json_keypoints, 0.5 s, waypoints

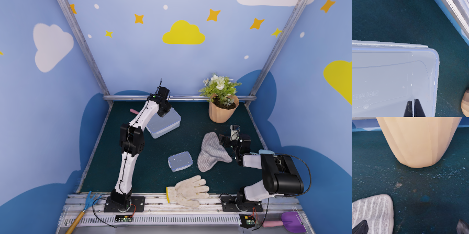R 380 -300 74, 89 9 -45, 7 -100 -6, 93. L 537 104 134, 47 -18 -86, 51 -74 44, 0. Camera -124 52 876, 64 -1 -77, 0 -100 1
{"right": {"points": [273.8, -311.0, 128.3, 376.4, -243.9, 77.6, 384.2, -356.4, 70.4]}, "left": {"points": [479.7, 125.1, 237.3, 541.7, 96.2, 138.2, 531.4, 110.9, 129.4]}}

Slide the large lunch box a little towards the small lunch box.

{"right": {"points": [274.0, -309.6, 129.9, 375.9, -241.3, 79.5, 384.4, -353.7, 71.1]}, "left": {"points": [479.9, 122.5, 230.3, 539.6, 93.7, 129.7, 529.1, 108.5, 121.3]}}
